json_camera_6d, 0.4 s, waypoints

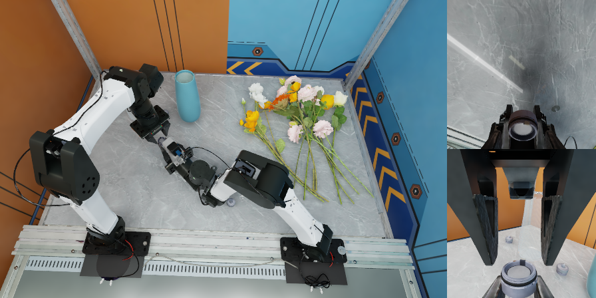R -197 -18 833, -69 -69 22, 73 -64 26, 25. L -204 -38 804, 12 51 85, 72 -63 28, 37. Camera 837, 2 -51 -86
{"right": {"position": [-0.197, -0.018, 0.833], "rotation": [0.044, -0.337, -0.940, 0.725, -0.636, 0.262], "gripper": 0.025}, "left": {"position": [-0.204, -0.038, 0.804], "rotation": [-0.682, -0.580, 0.445, 0.721, -0.635, 0.279], "gripper": 0.037}}

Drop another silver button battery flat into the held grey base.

{"right": {"position": [-0.195, -0.020, 0.835], "rotation": [0.041, -0.336, -0.941, 0.730, -0.633, 0.258], "gripper": 0.000}, "left": {"position": [-0.207, -0.050, 0.785], "rotation": [-0.682, -0.581, 0.443, 0.721, -0.636, 0.275], "gripper": 0.038}}
